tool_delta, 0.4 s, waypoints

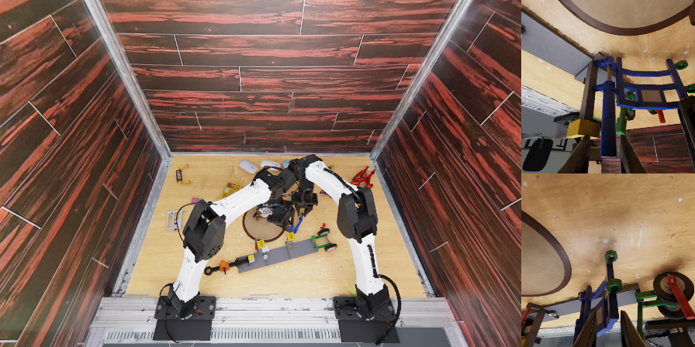R 171 817 439, 0 95 -30, 99 -3 -11, 24. L 107 775 364, 42 87 -25, 52 0 85, 25. Camera 911, 0 78 62, 100 0 0

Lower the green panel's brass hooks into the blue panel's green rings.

R498591414511534487536 L590500420497531543501
